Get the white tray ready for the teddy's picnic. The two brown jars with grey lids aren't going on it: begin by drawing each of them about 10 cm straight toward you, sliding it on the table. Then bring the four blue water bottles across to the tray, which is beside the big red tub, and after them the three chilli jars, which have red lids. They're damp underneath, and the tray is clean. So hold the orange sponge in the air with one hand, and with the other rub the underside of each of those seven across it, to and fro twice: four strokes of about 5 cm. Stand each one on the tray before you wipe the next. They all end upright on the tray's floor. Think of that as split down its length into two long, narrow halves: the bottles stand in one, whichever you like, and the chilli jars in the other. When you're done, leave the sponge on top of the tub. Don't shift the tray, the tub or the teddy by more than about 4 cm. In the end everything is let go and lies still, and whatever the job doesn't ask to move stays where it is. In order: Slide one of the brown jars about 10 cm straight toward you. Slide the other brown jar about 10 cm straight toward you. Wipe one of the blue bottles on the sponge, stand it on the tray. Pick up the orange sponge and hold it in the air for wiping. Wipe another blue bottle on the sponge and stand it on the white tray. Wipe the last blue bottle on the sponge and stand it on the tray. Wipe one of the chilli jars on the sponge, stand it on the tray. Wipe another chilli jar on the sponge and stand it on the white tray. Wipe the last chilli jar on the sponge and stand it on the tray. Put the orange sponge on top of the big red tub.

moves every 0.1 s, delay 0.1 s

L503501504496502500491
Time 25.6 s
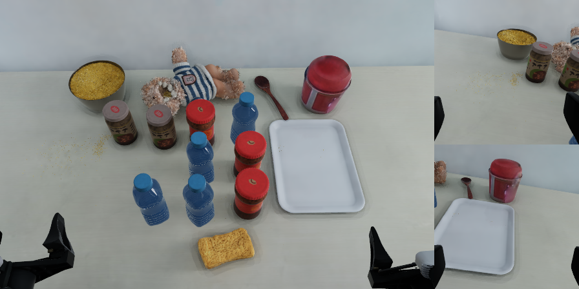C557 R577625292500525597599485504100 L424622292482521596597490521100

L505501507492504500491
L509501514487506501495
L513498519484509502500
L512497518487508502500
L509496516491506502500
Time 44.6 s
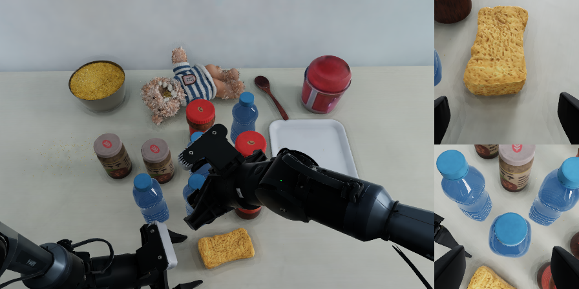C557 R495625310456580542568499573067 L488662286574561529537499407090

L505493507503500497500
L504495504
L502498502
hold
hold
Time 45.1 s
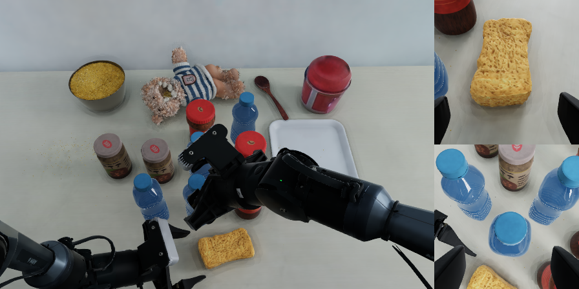C557 R495625309456580541568499573067 L490660288575558530537500407090

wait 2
R496508504 L505507503500500500489
R492515509 L510514506500500500489
R487522514 L518520509500499499494
R484524517 L523523511
R485519515502500503500 L520519510
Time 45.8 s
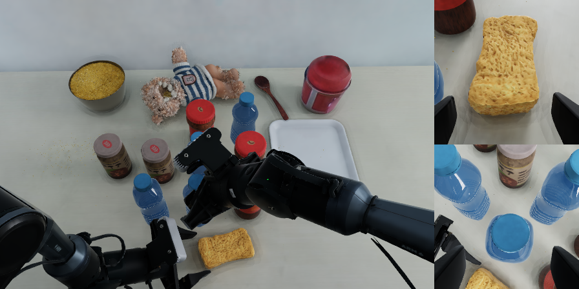C557 R493631312458581540568499573067 L494665291576558530537500407079

R487514513502500503500 L516514508
R492505508502500503500 L509508503
R495500506502500502500 L504504500
R497497504 L501502499
R497497503 L501501498
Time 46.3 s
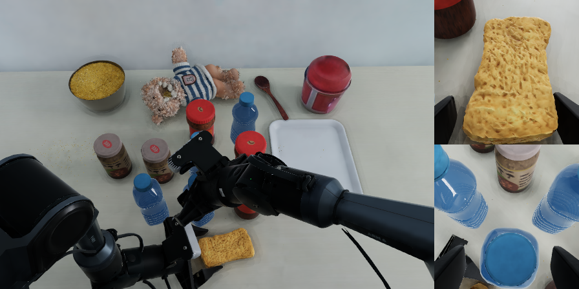C557 R490637315458581541568499573067 L498670293576558531538500407079

R498497502 L501501498
R498497502 L500501498
R498498502
R499498501
hold
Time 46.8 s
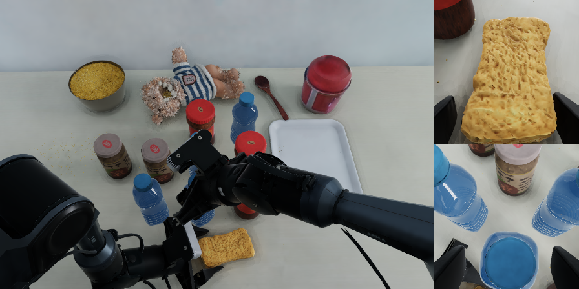C557 R489636315457580541568499573067 L499669293576558531538500407079

hold
hold
R500500500500500500460 L500501499500500500460
R500500500500500500460 L500501499500500500460
R500500500500500500460 L500500500500500500460
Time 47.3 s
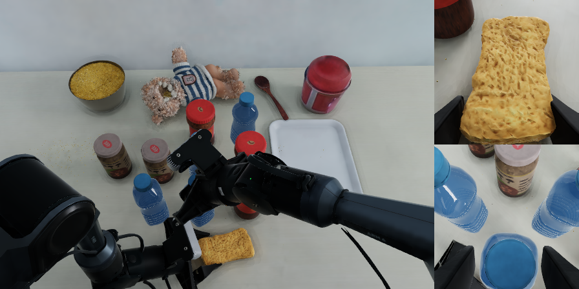C557 R489636315456580542568499573043 L499670293576558531538500407056

R500500500500500500467 L500500500500500500460
R500500500500500500468 L500500500500500500460
R500500500500500500468 L500500500500500500460
L500500500500500500460
R500493500 L502493499501500501490
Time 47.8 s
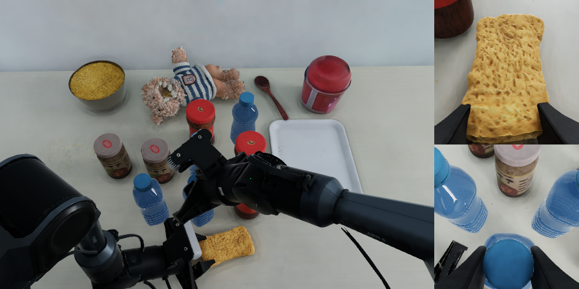C557 R489636315456580542569499573033 L499670293576558531538500407046

R500486500501500501490 L505486497502499501490
R502475497501499501490 L510483493504497502490
R505464494 L513484489504495503490
R510450487501497502490 L515486485505492503490
R513439482502495504490 L515487483505490504490
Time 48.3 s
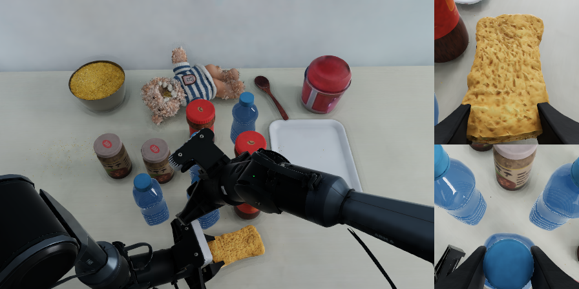C557 R491634314459582540568498573033 L504664291574557535539506408046

R518436477502494504490 L515486483502487502490
R521437473502493504490 L517484485499484500490
R525445473502493503490 L519483487495482497490
R526452473502494503490 L519482487493481495490
R527466477502495503490 L514486489492484496490
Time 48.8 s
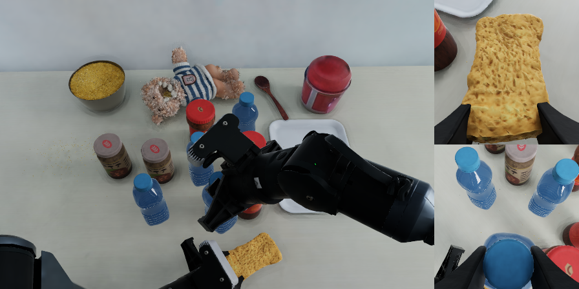C557 R501614305456582537563499578033 L512658283566557549555508417045

R528478478502497503490 L510490491493488496490
R530491481501498503490 L505494495495493498490
R531498482 L503496497497497498490
R524500486501499503490 L503497498
R515500490502500503490 L503497498
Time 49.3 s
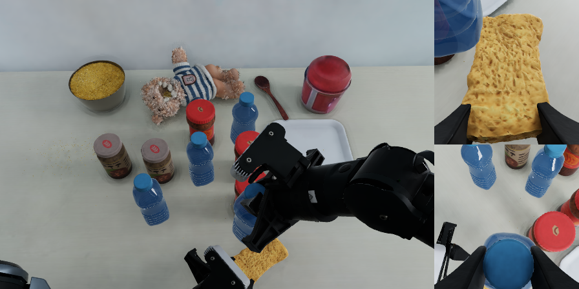C557 R514611297455582536561499579033 L514656281560558555566502425045

R505495495502500504490 L503497498
R499491499503500504490 L504497498
R497488502504499505490 L503497498
R496487502504499505490 L502498499
R496487501504499505490
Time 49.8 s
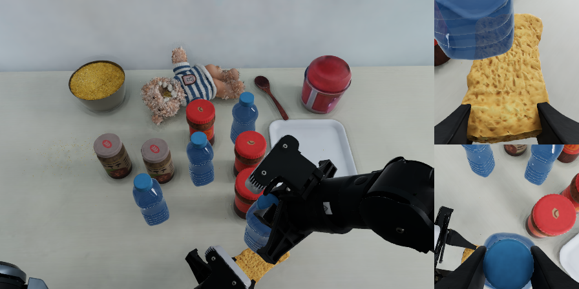C557 R518613295456583535561499579033 L515655281561558554566501425045

R495487501503499505490
R496489501502500504490
R497493501502500503490
R498494501
R498496501
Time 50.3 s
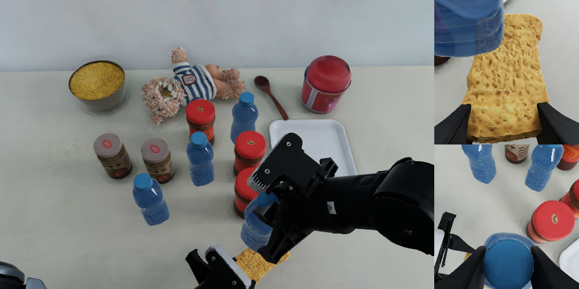C557 R517611295453580537561499579033 L515655281561558554566500425045

R499498500
hold
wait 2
R501506500
R502512500
R503517500
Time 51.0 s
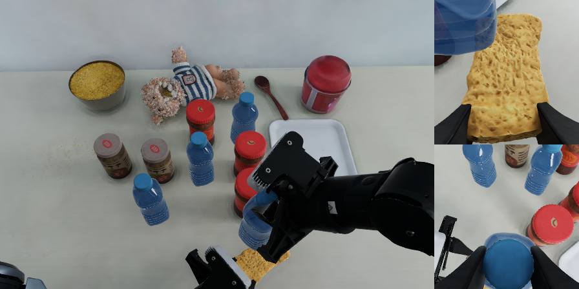C557 R517611295452579538561499579033 L515655281561558554566500425045

R504521499
R512516488
R520510476
R526507466498500498490
R529508462497500497490
